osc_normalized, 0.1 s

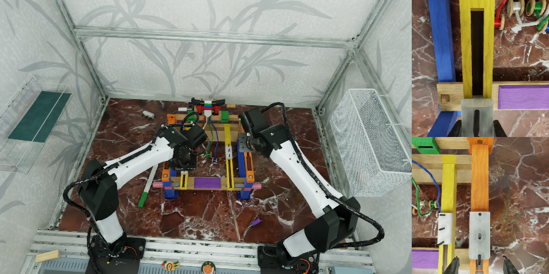R 333 -158 240, 53 2 -85, 5 -100 1, 39. L 277 81 135, 20 0 -98, 4 -100 1, 27. Camera -155 -23 967, 57 3 -82, 6 -100 0

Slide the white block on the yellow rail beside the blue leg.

[0.001, 0.001, -0.006, -0.003, 0.005, 0.000, 0.13, 0.018, 0.000, 0.002, 0.000, 0.000, 0.000, 0.46]
